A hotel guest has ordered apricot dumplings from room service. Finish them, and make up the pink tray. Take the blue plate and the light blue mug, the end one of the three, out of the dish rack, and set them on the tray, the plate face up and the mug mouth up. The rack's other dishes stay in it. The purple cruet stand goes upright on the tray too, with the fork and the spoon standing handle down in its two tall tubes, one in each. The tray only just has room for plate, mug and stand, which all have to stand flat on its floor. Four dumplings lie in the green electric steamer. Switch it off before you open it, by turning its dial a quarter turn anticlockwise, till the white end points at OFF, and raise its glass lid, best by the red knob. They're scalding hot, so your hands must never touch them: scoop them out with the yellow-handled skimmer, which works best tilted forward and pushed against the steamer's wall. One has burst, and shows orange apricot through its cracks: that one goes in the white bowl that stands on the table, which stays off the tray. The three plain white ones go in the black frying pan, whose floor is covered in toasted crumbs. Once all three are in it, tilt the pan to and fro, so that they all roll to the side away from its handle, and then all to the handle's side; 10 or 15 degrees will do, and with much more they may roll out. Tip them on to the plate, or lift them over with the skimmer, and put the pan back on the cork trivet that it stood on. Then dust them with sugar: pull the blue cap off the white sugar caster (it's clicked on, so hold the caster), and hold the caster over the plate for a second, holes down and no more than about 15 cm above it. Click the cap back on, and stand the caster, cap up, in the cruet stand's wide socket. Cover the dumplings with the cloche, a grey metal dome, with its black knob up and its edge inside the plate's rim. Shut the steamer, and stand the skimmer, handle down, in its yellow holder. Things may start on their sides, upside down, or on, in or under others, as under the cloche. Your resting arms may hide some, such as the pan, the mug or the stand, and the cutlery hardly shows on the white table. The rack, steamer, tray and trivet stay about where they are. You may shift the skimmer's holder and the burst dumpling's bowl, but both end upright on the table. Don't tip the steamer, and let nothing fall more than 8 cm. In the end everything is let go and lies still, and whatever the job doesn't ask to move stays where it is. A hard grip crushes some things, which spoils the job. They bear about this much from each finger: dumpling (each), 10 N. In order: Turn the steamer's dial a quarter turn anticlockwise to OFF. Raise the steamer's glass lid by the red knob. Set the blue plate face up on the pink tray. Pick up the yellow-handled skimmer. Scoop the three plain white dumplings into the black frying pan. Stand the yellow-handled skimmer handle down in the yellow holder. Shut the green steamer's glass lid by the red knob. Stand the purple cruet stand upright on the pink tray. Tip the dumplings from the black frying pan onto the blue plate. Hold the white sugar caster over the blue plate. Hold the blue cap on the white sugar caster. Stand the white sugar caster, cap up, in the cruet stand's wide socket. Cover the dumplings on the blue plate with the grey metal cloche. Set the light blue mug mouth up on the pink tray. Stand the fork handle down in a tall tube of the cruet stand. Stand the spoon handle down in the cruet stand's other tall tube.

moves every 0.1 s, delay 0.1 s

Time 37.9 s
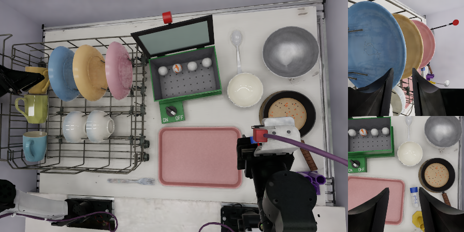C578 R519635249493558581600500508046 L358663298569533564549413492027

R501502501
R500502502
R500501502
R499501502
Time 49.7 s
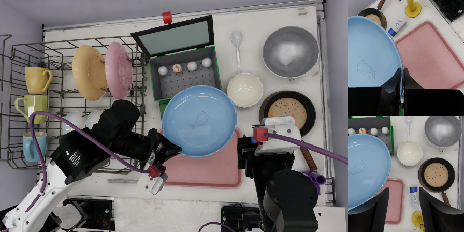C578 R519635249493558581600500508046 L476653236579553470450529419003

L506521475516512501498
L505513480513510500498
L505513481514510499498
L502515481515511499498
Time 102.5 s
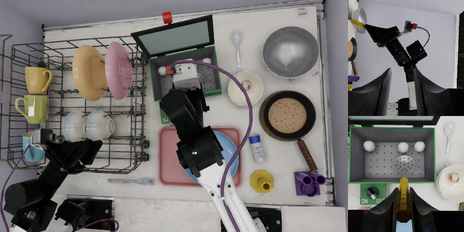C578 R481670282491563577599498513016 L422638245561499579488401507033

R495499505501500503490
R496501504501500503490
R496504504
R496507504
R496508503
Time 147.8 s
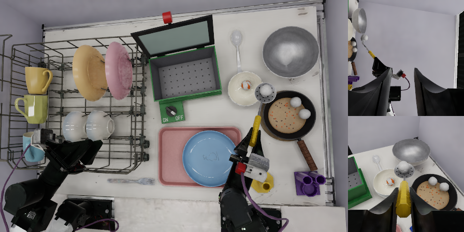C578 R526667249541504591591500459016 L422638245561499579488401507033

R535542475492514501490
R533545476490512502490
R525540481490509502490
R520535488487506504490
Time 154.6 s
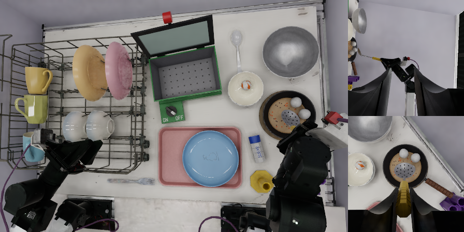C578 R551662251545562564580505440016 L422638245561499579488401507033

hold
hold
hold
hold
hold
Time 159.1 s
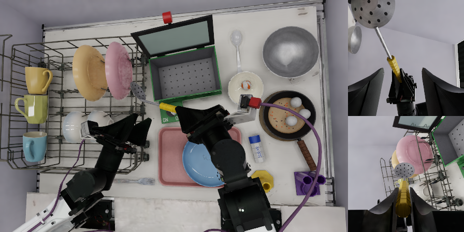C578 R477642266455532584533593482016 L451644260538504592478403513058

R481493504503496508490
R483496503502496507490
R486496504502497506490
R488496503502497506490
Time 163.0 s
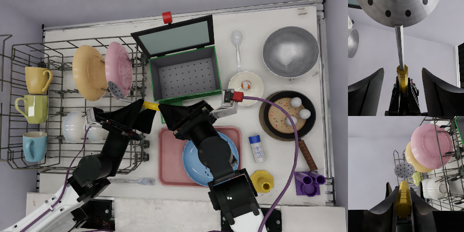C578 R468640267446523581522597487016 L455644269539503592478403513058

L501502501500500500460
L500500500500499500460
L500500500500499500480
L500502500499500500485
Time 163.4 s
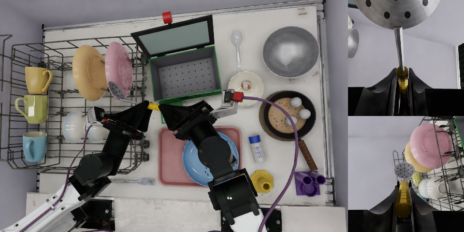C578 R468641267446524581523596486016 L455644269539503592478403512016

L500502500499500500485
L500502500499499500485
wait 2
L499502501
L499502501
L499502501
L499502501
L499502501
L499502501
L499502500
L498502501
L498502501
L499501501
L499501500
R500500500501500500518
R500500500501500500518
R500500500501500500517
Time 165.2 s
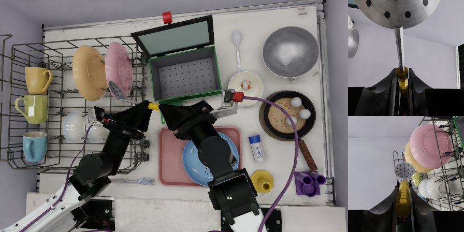C578 R468641267446524581522597486024 L455644269538504592478403513016

L501498499
R501502499 L502496498
R500503499 L502496498502502499490
R500503499 L502496498502502499490
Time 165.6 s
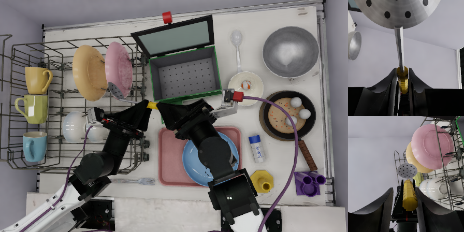C578 R468640267446523581522597488033 L454645270537505593478403514016

R505503490498500499500 L502496498502502499490
R510503483 L502496498
R511504481497499498500 L502496498
R511506480497499498500 L502498498
R510509484496499498500
R509512485496499498500 L500504500
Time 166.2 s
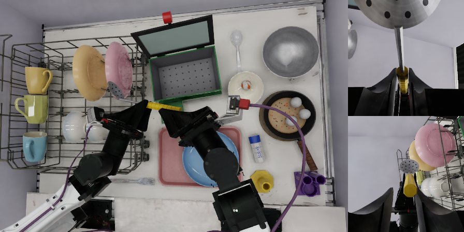C578 R470636263446520582521597490033 L455643269538502593476404512016

R508513487496500498500 L500503500
R507514488496500498500 L500503500
R506514489495499497500 L500503499
R507515490495499497500 L500503500
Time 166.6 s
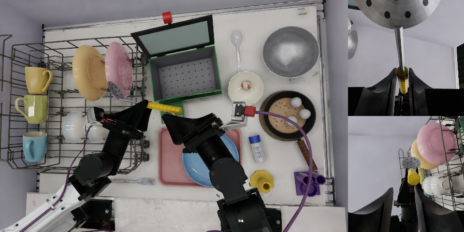C578 R473634259446519582520598491033 L455643269538502592477404512016

R507515490495499497500 L500503500
R505514491496499498500 L500503500
R503516493496499498500 L500503500
R501517496495499497500 L500503500
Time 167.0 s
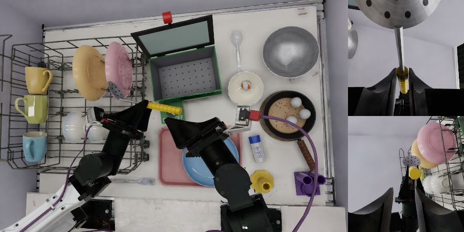C578 R474633258447518583520598491033 L455644269538502592477403512016

R501518498495499497500 L500503500
R501517498495499497500 L500503500
R500516498495499497500 L500503500
R500515498496499498500 L500503500
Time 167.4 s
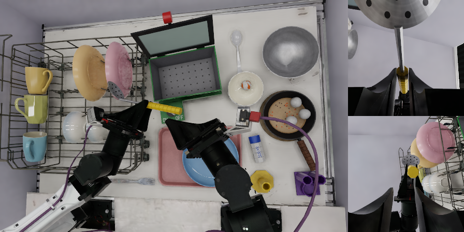C578 R474635257447520582521597490033 L455644269538502592477403512016

R500512498496500498500 L499503500
R500508499 L500503500
R500502500 L500503500
hold
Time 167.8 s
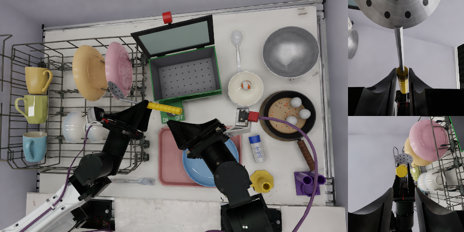C578 R474638256447524581523596486033 L455644269538503592477403512016

R500498501
R500498501
R500498501
R500498501
R500498501
R500498501
R500498500
R500498501
R505493493501500496513 L498501503502503507490
R510488485501501492513 L497502507504506513490
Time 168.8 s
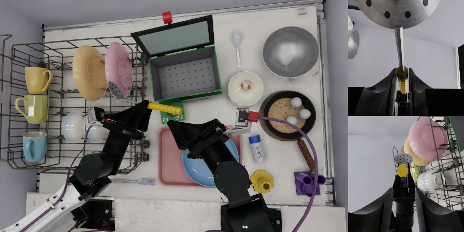C578 R474638256447525581523596486036 L455645269539503592478403513016

R516478476503501487510 L492500513506507518490
R520465469506502485500 L486495518508507519490
R521465470506502485500 L488489517508507517490
R520469472506502484500 L489482516510507516490
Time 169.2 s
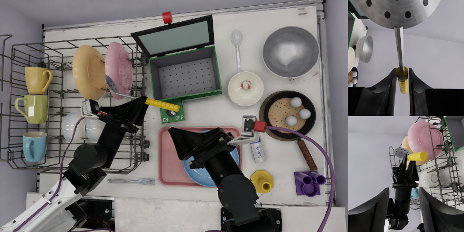C578 R479629250450525583533594491046 L450649275542509591497401511016

R517473475506502483500 L490477515511508516490
R515476479505501483500 L491477514511507515490
R513472485508502482500 L487479511513507518490
R512470492511502482500 L486480507514508520490
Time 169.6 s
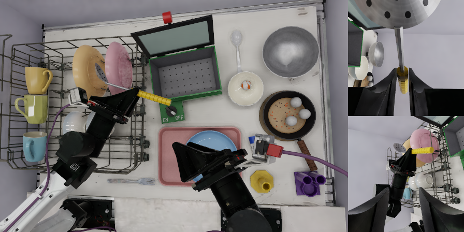C578 R484618244455525586546589499046 L445647280545509589513401504016

R507478508512502480500 L484481499516508522490
R503486521513503478500 L482477491518509522490
R499499533511503478500 L484472481519509520490
R494508541509503478500 L484471474519509519490
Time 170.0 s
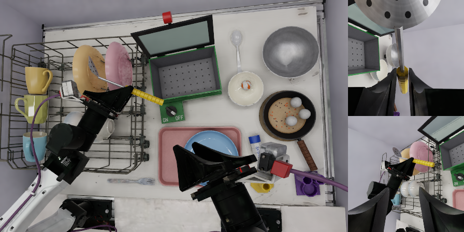C578 R485612246460522589560580507046 L440649281548512587532405495016

R495506539509503482500 L486478473516508516490
R494504539510502484500 L487488474514507516490
R494499537512502485500 L487493476512506516490
R493500540512502485500 L486494475512506516490
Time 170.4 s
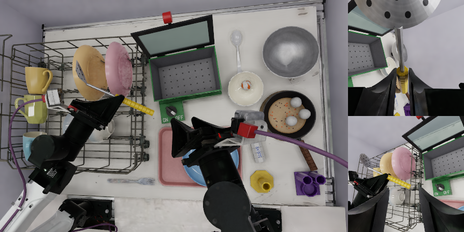C578 R483620260466528590576565509046 L435645273554508584547414478016

R491505543511502484500 L485491474513506516490
R490506544510502484500 L485490474514506515490
R490505543511502484500 L486491474513506515490
R490503542511502485500 L486493475513506516490
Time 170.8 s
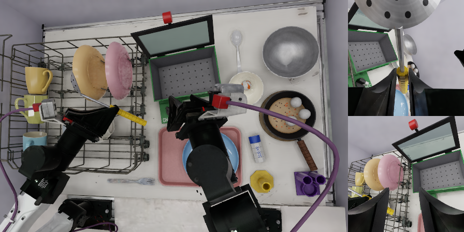C578 R480628273472530591586550510046 L431645266557508581557425467016

R490500542512502485500 L486494475512506516490
R491498543512502485500 L485495475512506516490
R490497543512502485500 L485496475512507516490
R490497543512501485500 L485497475512507516490
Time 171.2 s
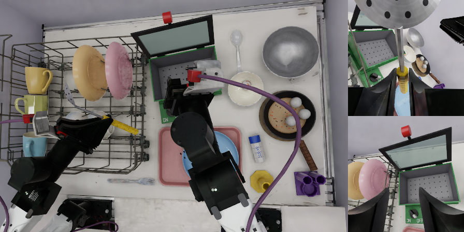C578 R477635286477530593593534512046 L427644259561509579565437457016

R490498542511501485500 L486498475512507516490
R489499543511501485500 L487498474512507516490
R489499543511502485500 L487498474511507516490
R489500542511502485500 L486499475511506516490
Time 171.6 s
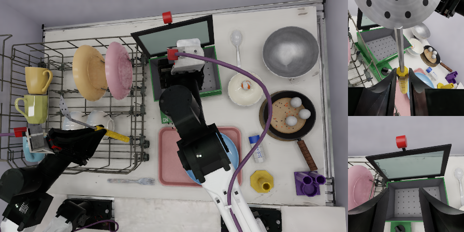C578 R475641299482528594598518513046 L422643252564510576570452447016

R487503540509501487500 L486500475511506517490
R486504539508501489500 L487502475511506517490
R485504537507501491500 L487503476510506516490
R488499528506501494500 L490503482507505513490
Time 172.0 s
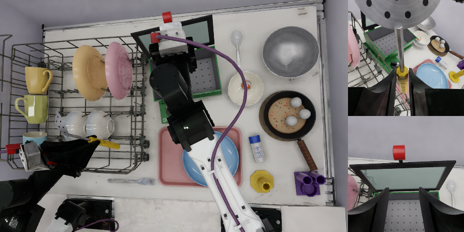C578 R472647310486528595599505513046 L419643246566511574573467440016

R491492516506501497500 L489503481508505513490
R495485506505500499500 L489501480508505513490
R496480502506500501500 L488498478509505513490
R495481501505500502500 L491496483508504510490
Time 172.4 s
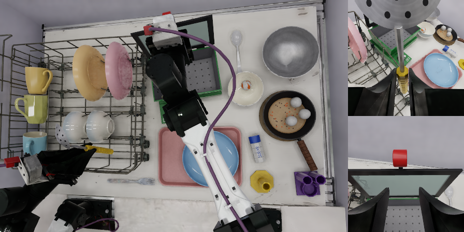C578 R471651315487528595599499513046 L415644239568515572573482434016

R495483501505500502500 L492495486507504508490
R495484501504501502500 L493493489507503506490
R495485500504500502500 L493490489507503505490
R497489500503500502500 L495488489507503504490
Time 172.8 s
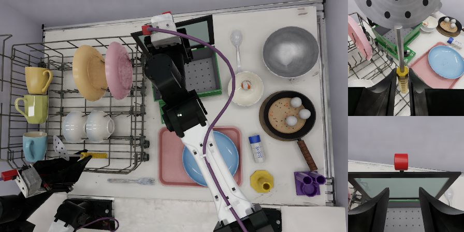C578 R469648315487525596599499513046 L413645236569516571572491432016

R499496500 L495488489507502504490
L495485489508502504490
L494484489508502503490
L496484492506501502490
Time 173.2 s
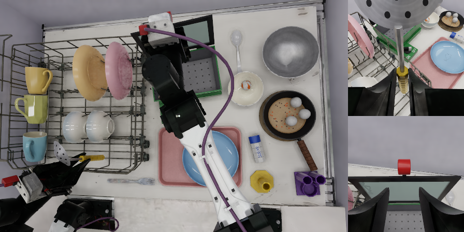C578 R469646316487523596599500514046 L411645233569517570571497430016

L497484495505501501490
L499485497504501500490
L500484498504501499490
L500483498505501499490
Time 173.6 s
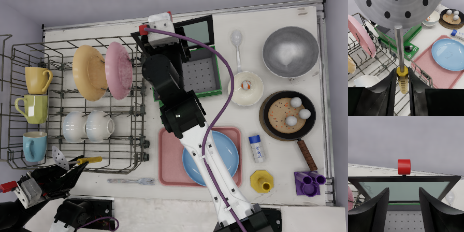C578 R469646316487523596599500514046 L410645232570517570571499430016

L500483498505500499490
L500484498504500499490
L500489499503500499490
L499495500
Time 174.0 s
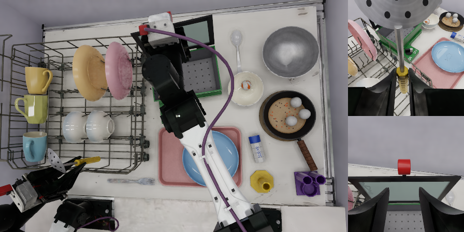C578 R469646316487523596599500514046 L410641232570514570571501429016

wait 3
R499504507
R498507515499500499500
R497508526
R494511534
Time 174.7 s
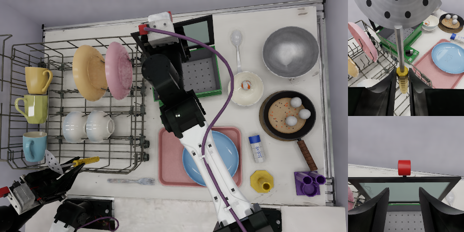C578 R468645318487521597599501514046 L410640232570514570571501429016

R496516533
R498518527496500498500
R498516519497499498500
R498511515
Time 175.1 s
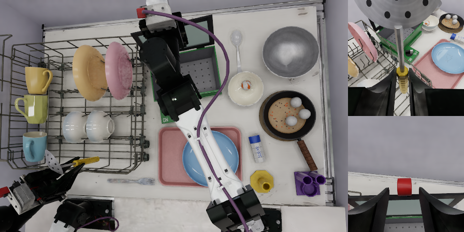C578 R467647326488521597599501512046 L410640232570514570571501429016

R498510510
R499509508
R500511506497499499500
R499511505497499499500
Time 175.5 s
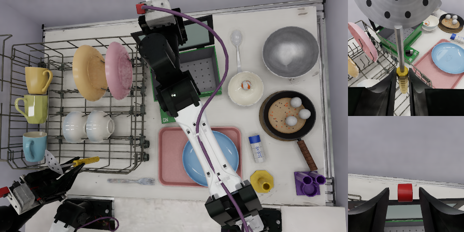C578 R467647327488521597599501512046 L410640232570513570571501429016

R499511505497499499500
R499511506498499498500
R500511505498499498460
R500509503498500499460
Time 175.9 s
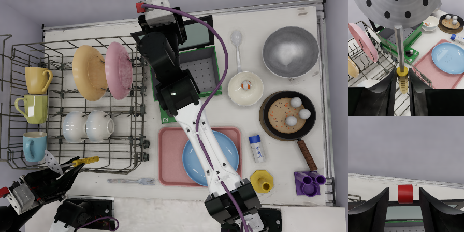C578 R467649328488522597599501512034 L410640232570513570571501429016

R500503501499500499467
R498502499499499500479
R499501499499500500479
R499501499500500500479
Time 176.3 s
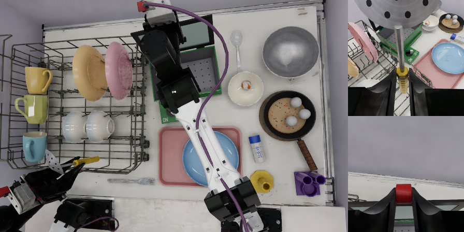C578 R467649329488523597599500513022 L410641232570513570571501429016

R502502487497501500490
R504503475495501500490
R507505461493501500490
R509507449491501500490
R509509447491502500490
R509515448491502500490
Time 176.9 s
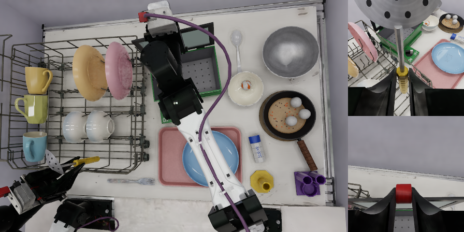C578 R468649320487526596599500513022 L410641232570513570571501429016

R509518449491502500490
R508520450491502500490
R508525452491502500490
R507529453491501500490
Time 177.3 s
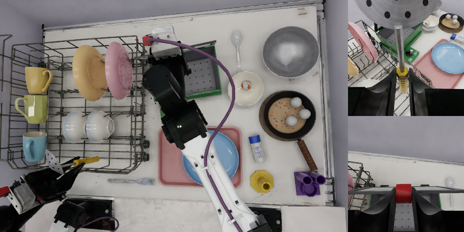C578 R470652306488532594599500513022 L410641232570513570571501429016

R507530456492501501490
R506535459492501501490
R505538461492501501490
R504538465493501501490
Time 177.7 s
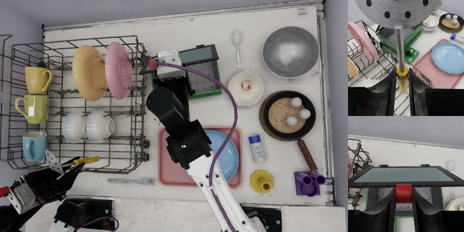C578 R472660292488540591599500513022 L410641232570513570571501429016

R503542469493501501490
R502544473493501501490
R501544476494500502490
R501547480494500501490
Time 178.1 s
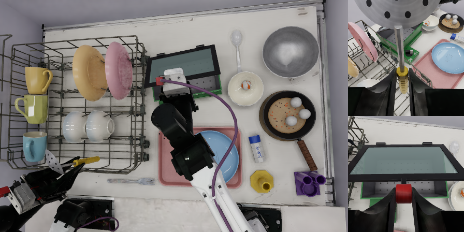C578 R473672283488547587599500513022 L410641232570513570571501429016

R501548484495500501490
R500543489496500501490
R500538493498500501490
R499534496498500501490
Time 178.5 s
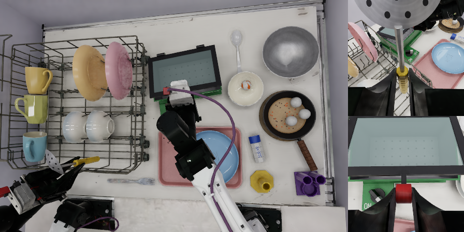C578 R474687277489556582599500513022 L410641232570513570571501429016

R500527498500500501490
R500522500500500500490
R501515500
R501512500501500500490
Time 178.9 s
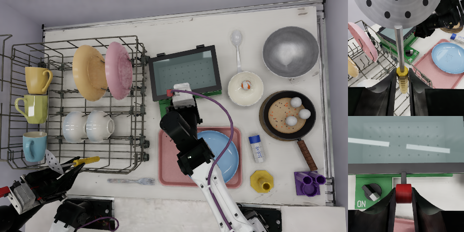C578 R474695276489559580599500513022 L410641232570513570571501429016

R501507501
R501503501
R501502500
hold
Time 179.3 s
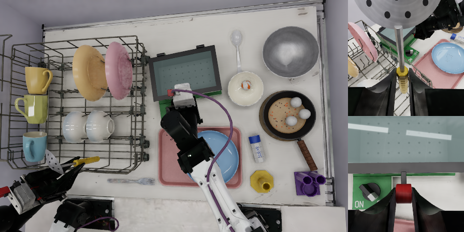C578 R474697276489560579599500513022 L410641232570513570571501429016

R501500501503500500525
R502500501503501500525
R501500501503501500524
R503501499
